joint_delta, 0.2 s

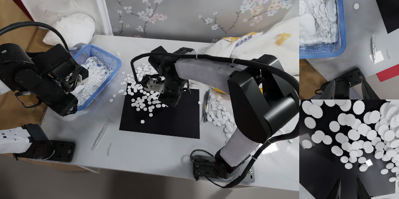R joints 42 99 62 -53 1 -30, 219 -116 38, 1 0 -100, 95 -31 1, 22. L joints -42 61 56 -81 -1 -11, 117 207 145, 7 -4 -100, -51 -86 0, 39. Camera -106 -81 704, 44 6 -90, 11 -99 -1

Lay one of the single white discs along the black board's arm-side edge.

R499524493516497502499 L503500500500501500501
